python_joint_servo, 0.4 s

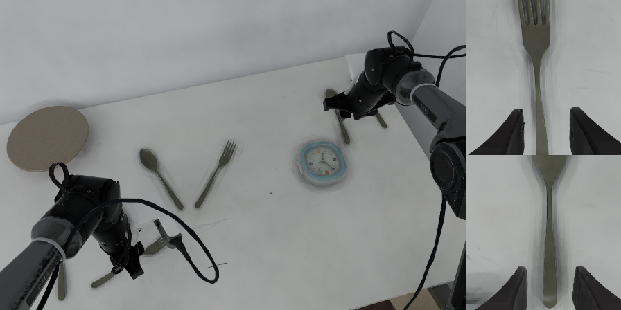R joints -5 121 -93 0 52 2, 471 -338 68, 25 -4 -97, -15 -99 1, 27. L joints -24 99 -63 -2 59 47, 281 173 67, -1 1 -100, -95 -32 1, 27. Camera 13 44 770, 51 -13 -85, -25 -97 0
right.servo_j([-0.081, 2.110, -1.629, 0.004, 0.907, 0.043])
right.gripper.move(0.027)
left.servo_j([-0.421, 1.720, -1.096, -0.038, 1.033, 0.818])
left.gripper.move(0.027)

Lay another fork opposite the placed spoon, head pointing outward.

left.servo_j([-0.419, 1.763, -1.059, -0.042, 0.951, 0.828])
